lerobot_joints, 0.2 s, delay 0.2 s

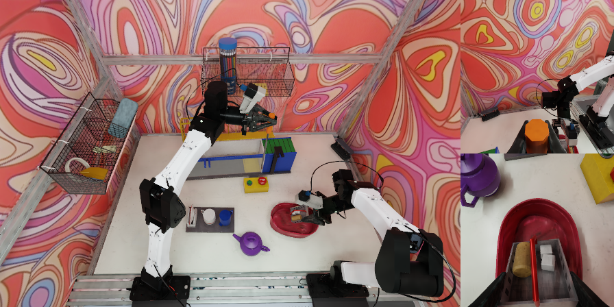R joints -5 78 48 -57 -39 -83, 227 -220 114, 11 61 -78, 98 -19 -1, 60. L joints -28 118 127 -9 73 1, 375 -69 452, -18 -98 0, -98 18 0, 17. Camera -118 65 891, 64 -1 -77, -1 -100 0
{"right_j1.pos": -5.2, "right_j2.pos": 77.7, "right_j3.pos": 47.9, "right_j4.pos": -56.9, "right_j5.pos": -39.0, "right_j6.pos": -83.2, "right_grip.pos": 65, "left_j1.pos": -27.7, "left_j2.pos": 118.2, "left_j3.pos": 126.6, "left_j4.pos": -8.5, "left_j5.pos": 73.2, "left_j6.pos": 0.6, "left_grip.pos": 19}

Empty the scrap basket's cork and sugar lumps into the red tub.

{"right_j1.pos": 6.3, "right_j2.pos": 83.4, "right_j3.pos": 57.5, "right_j4.pos": -61.9, "right_j5.pos": -20.8, "right_j6.pos": -84.8, "right_grip.pos": 61, "left_j1.pos": -27.7, "left_j2.pos": 118.2, "left_j3.pos": 126.6, "left_j4.pos": -8.6, "left_j5.pos": 73.2, "left_j6.pos": 0.6, "left_grip.pos": 0}
